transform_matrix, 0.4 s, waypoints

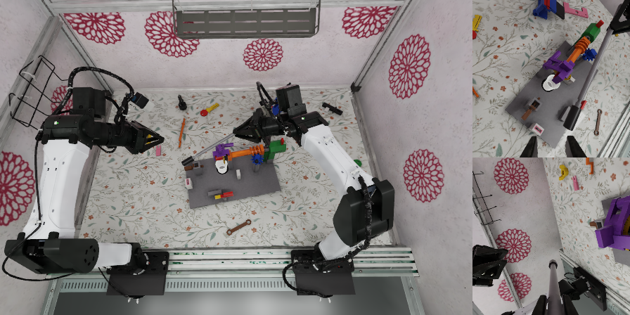R 356 -35 266, 10 90 -43, -23 -40 -89, 10. L 316 197 305, 32 -66 -68, -64 -68 36, 24. Camera -42 -35 905, 44 1 -90, -1 -100 -2
right matrix: 0.969 -0.226 0.101 0.356 -0.187 -0.399 0.898 -0.035 -0.163 -0.889 -0.429 0.266; gripper: 0.010
left matrix: 0.700 -0.639 0.319 0.316 -0.324 -0.682 -0.656 0.197 0.637 0.356 -0.684 0.305; gripper: 0.024

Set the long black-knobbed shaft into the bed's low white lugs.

right matrix: 0.969 -0.223 0.103 0.356 -0.187 -0.399 0.898 -0.035 -0.159 -0.890 -0.428 0.267; gripper: 0.000
left matrix: 0.437 -0.880 0.186 0.331 -0.334 -0.351 -0.875 0.108 0.835 0.320 -0.447 0.297; gripper: 0.025
